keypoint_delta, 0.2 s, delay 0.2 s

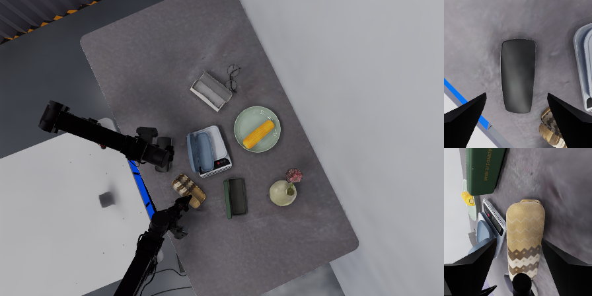R -141 1082 -141, 53 65 55, -46 76 -46, 67. L -257 1065 49, 7 100 0, 100 -7 -7, 87. Camera 1147, 1 100 7, 100 -1 0

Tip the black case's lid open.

R528474528470587467412540407 L500500500505500500496500501
